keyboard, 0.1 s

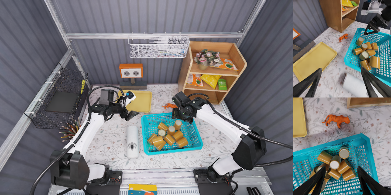R 202 713 427, 2 93 36, 99 4 -16, 74. L -87 639 448, 71 56 43, 52 1 -86, 90. Camera 873, -1 77 63, 100 1 0

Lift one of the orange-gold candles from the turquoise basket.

R> f2
